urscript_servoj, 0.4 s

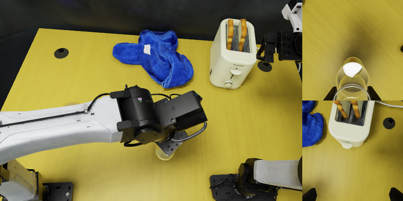R joints -14 77 97 -84 -7 -10, 274 -358 301, 46 1 -89, -3 -100 -3, 95. L joints -77 99 89 -58 -10 -23, 122 -77 173, 26 -32 -91, -79 -62 -1, 40. Camera -83 3 710, 50 -5 -87, -5 -100 3
servoj([-0.2379, 1.3396, 1.6895, -1.4587, -0.1144, -0.1815]) # right
rq_move(0) # right
servoj([-1.3398, 1.7326, 1.5534, -1.0088, -0.1791, -0.4047]) # left
rq_move(148) # left

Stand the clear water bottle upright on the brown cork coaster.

servoj([-1.3371, 1.7448, 1.6189, -1.0681, -0.1743, -0.4045]) # left
rq_move(160) # left
